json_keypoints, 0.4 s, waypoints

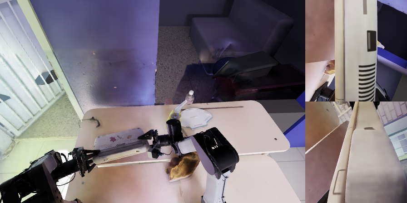R 304 19 64, 1 98 -20, 50 17 85, 62. L 235 217 90, 49 -85 -21, 46 5 89, 40. Camera -92 -4 800, 68 -5 -73, -5 -100 2
{"right": {"points": [302.2, -98.9, 88.7, 283.3, 11.6, 29.4, 324.3, 25.5, 99.5]}, "left": {"points": [176.0, 318.3, 114.9, 248.3, 217.9, 116.8, 220.8, 215.1, 63.3]}}

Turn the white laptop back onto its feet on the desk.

{"right": {"points": [307.6, -94.7, 93.3, 294.3, 17.7, 40.1, 327.9, 28.5, 100.9]}, "left": {"points": [178.1, 318.8, 118.9, 249.5, 219.4, 123.4, 228.3, 214.4, 79.4]}}
